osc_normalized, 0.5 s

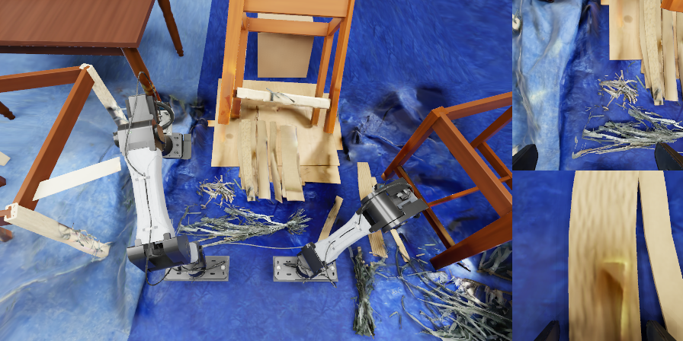R 240 -472 17, 52 0 -85, -1 -100 -1, 69. L 276 228 398, 47 1 -88, 1 -100 0, 92. Camera -180 -21 1079, 49 1 -87, 1 -100 0

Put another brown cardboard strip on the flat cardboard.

[0.070, -0.062, 0.239, -0.122, -0.103, -0.001, 0.17, 0.000, 0.000, 0.000, 0.000, 0.000, 0.000, -1.00]
